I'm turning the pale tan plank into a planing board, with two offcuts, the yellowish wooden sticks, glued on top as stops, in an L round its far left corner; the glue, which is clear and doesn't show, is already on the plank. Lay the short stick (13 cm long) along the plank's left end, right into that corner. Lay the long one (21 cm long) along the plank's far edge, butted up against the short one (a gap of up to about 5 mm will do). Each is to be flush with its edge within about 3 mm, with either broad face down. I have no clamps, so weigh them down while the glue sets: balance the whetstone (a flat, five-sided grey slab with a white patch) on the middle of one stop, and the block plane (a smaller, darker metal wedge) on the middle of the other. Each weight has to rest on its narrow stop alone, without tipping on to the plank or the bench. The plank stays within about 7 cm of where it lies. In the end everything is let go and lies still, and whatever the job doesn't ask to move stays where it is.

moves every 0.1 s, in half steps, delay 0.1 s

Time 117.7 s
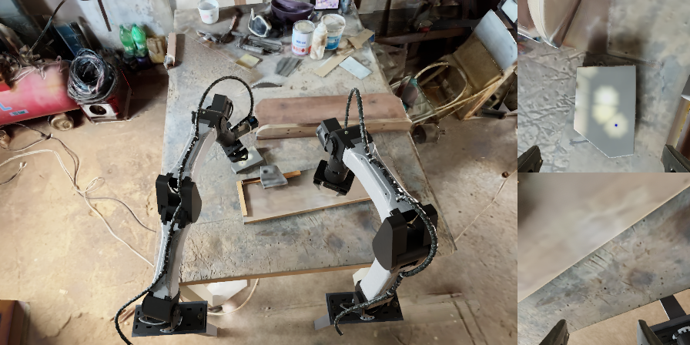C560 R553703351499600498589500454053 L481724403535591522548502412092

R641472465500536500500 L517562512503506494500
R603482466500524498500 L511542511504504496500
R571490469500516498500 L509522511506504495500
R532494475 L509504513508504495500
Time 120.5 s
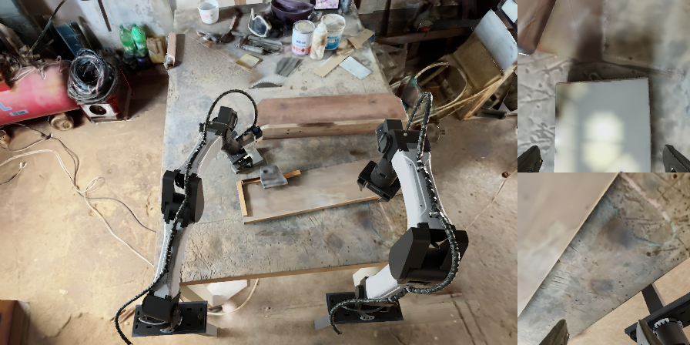C560 R578699346500600499576500435053 L484738405539590521545502411092

L500534498
L500528498
L500528496
L500526496
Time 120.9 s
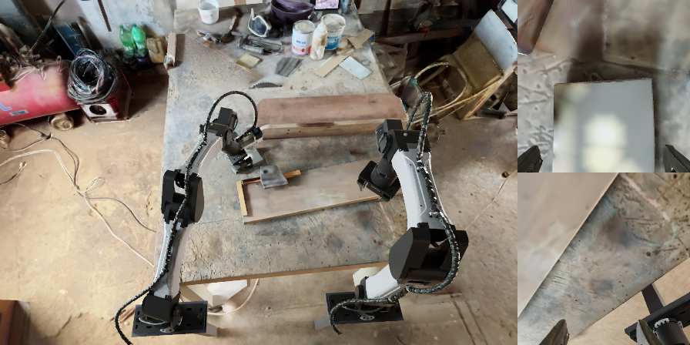C560 R578699346500600499576500435053 L485739405539589522545502411092

L499528494
L499524494
L500520496
L500512498
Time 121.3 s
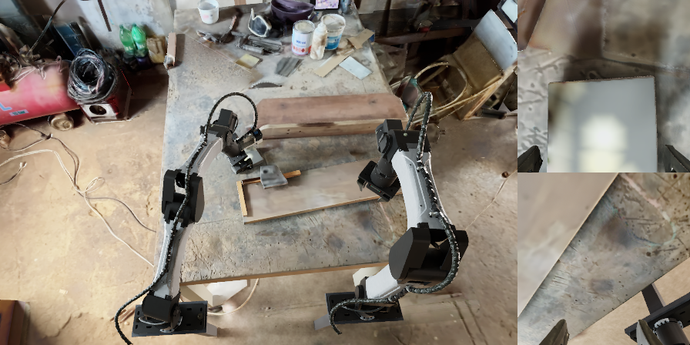C560 R578699346500600499576500435053 L484741405539590521545501411092

hold
L500496502
L500494502
L500494502
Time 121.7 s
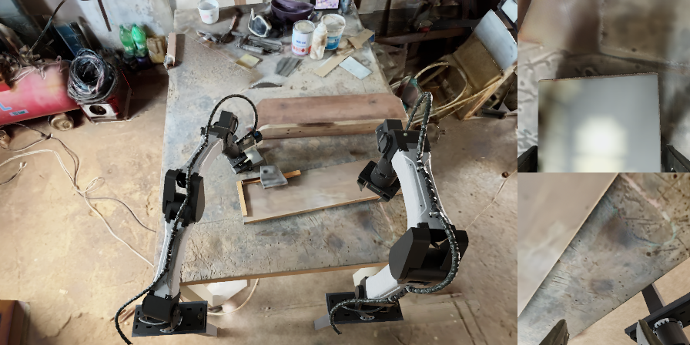C560 R578699346500600499576500435053 L484743404539590520545500411092

L500494502
L502494502
L502494502
L500494502
L500494502
L500494502
L500494502500502500460
L500494502500500500460
L502496500498502500460
L502496500500500500460
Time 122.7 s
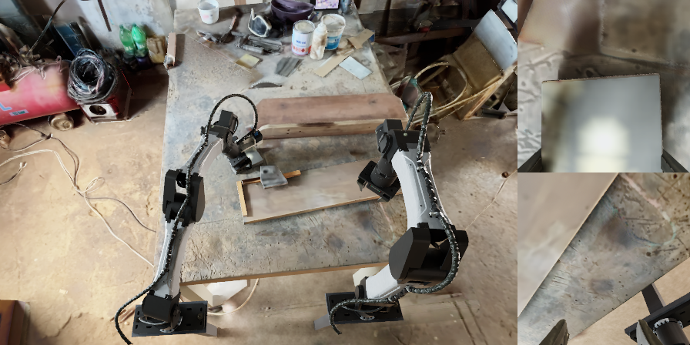C560 R578699346500600499576500435053 L484743404539590520545500411077

L500496502500500500460
hold
hold
L500482500
L500468500
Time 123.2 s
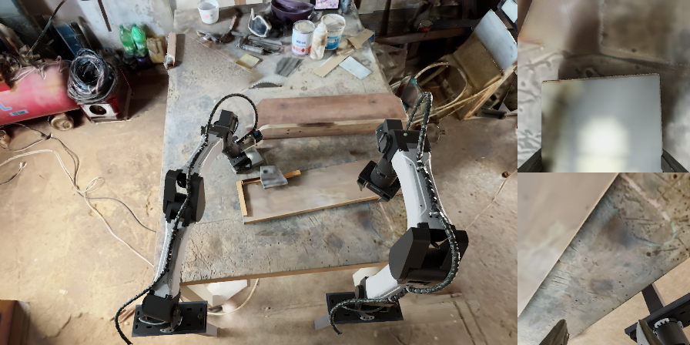C560 R578699346500600499576500435053 L484743404539590519545500411077

L500442502
L503420506
L480400498508506497490
L454390482510510497490
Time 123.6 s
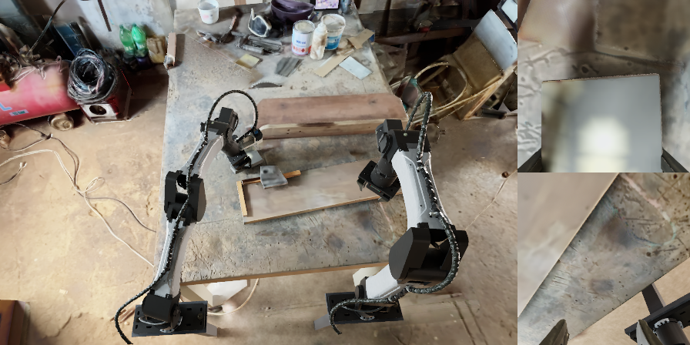C560 R578699346500600499576500435053 L484739403538591516544497410077

L442394441508518499490
L434374418510520497490
L465366401517524492490
L502374397527526489490
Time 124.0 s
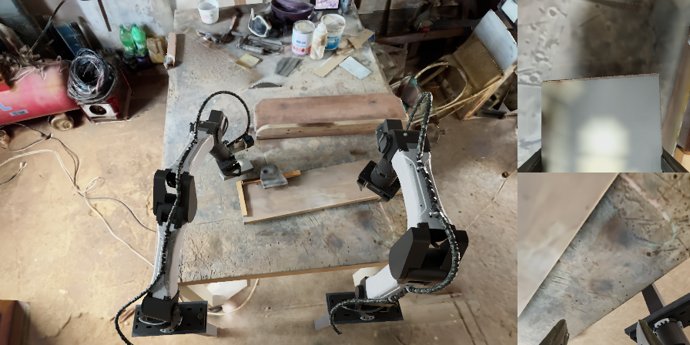C560 R578699346500600499576500435053 L474736391535594506539492408077

L536404392527528487490
L560434388523528486490
L569462401521526486490
L568478411521522486490
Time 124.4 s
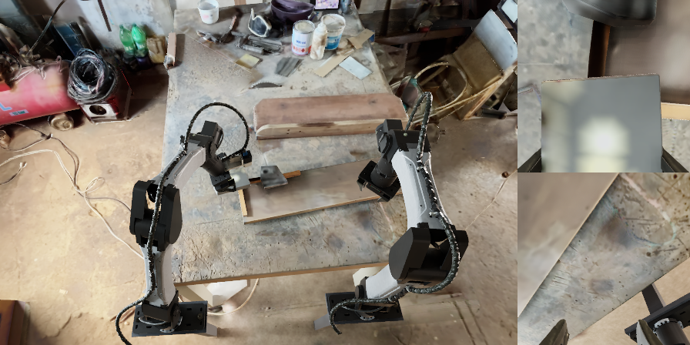C560 R578699346500600499576500435053 L475727370536593505528494404077

L548488453521514486490
L531494491521506486490
L522490520521502486490
L513488527521500488490
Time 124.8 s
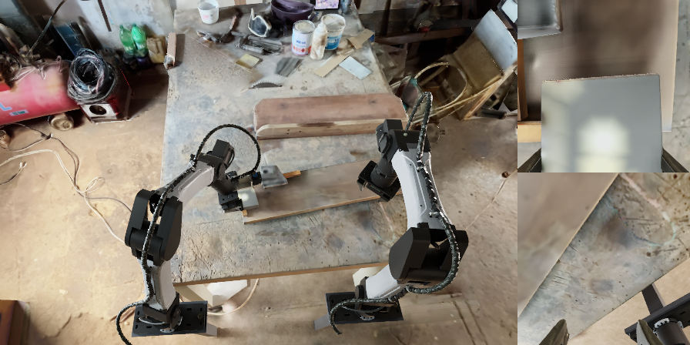C560 R578699346500600499576500435053 L481732358537593502519495402077

L510484521517500488490
L507486513513500491490
L507484509509500491490
L507480509509500491490
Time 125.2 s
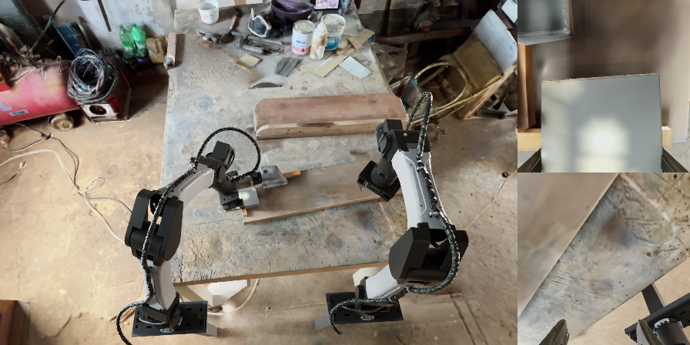C560 R578699346500600499576500435053 L482734360538592506519498402077

L507478509509500491490
L507480509509500491490
L507480507507500491490
L507480507507500491490
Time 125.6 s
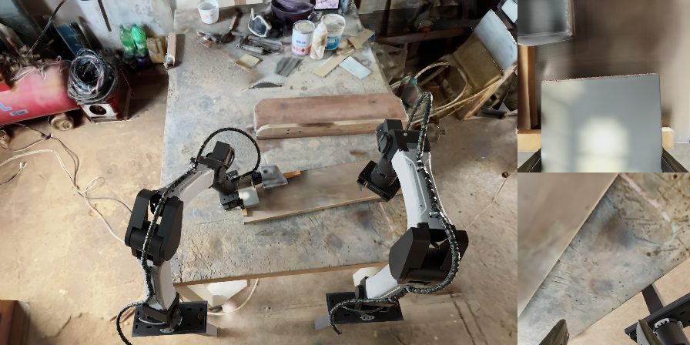C560 R578699346500600499576500435053 L482734361539592506519499402077

L505478506507500491490
L505478506505500493490
L505478506506500495490
L505478506506500495490
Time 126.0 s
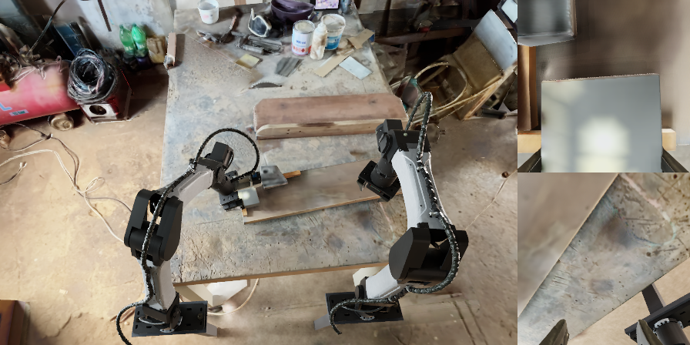C560 R578699346500600499576500435053 L482734361540591507519499402077

L504484504
L502492504
hold
L500504500
